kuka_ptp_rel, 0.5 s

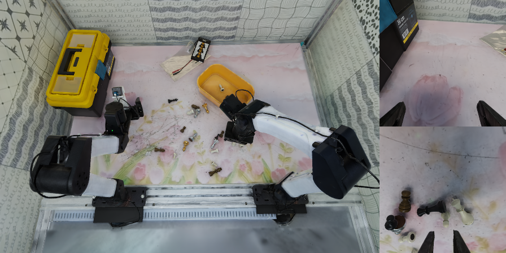R joints 36 90 55 -54 0 52, 208 -149 53, -1 1 -100, -27 -96 -1, 21. L joints -6 89 21 43 -11 -3, 378 293 76, 89 7 -44, 8 -100 0, 84. Camera -36 24 838, 36 1 -93, -1 -100 -2

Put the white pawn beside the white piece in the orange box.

R: PTP_REL {A1 0.03, A2 -0.03, A3 -0.04, A4 -0.05, A5 0.00, A6 0.00}
R: GRIP(20.0)
